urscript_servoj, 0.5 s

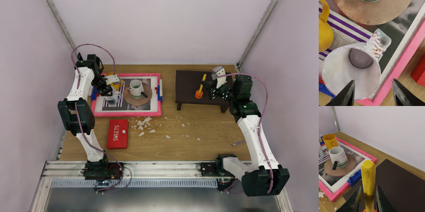R joints 3 60 59 -20 -34 -12, 330 -193 323, 75 59 -30, 62 -78 0, 10. L joints 4 109 102 -76 12 64, 390 297 157, 14 -20 -97, -87 -49 -3, 34. Camera -173 16 950, 51 0 -86, 0 -100 0
servoj([0.0544, 1.0534, 1.0342, -0.3469, -0.5893, -0.2168]) # right
rq_move(227) # right
servoj([0.0694, 1.9032, 1.7820, -1.3182, 0.2029, 1.1191]) # left
rq_move(159) # left

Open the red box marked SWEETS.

rq_move(255) # right
servoj([-0.0281, 1.5396, 1.4743, -1.1734, 0.0747, 0.4898]) # left
